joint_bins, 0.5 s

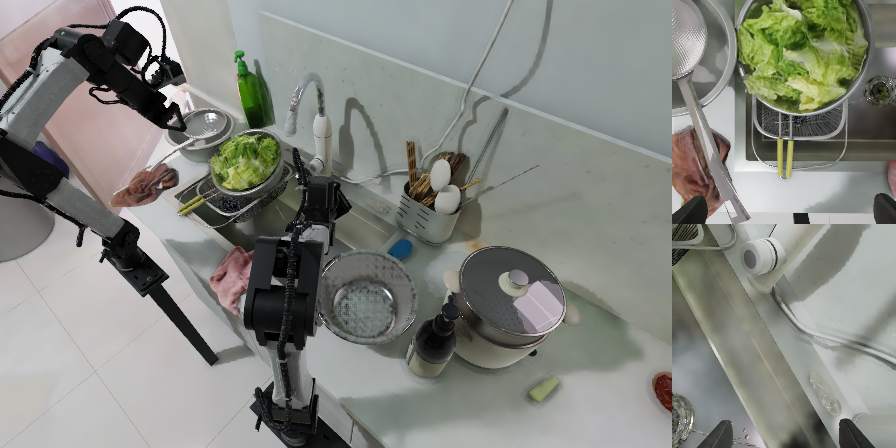R joints 33 103 59 14 1 -37, 428 -36 130, 75 46 -48, 66 -52 54, 61. L joints 12 77 97 -85 6 11, 270 349 295, 44 0 -90, 0 -100 0, 94. Camera -53 -462 812, 48 41 -77, 64 -77 -1

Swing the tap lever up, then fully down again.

133 178 162 160 109 94 151 128 128 128 128 128 128 255
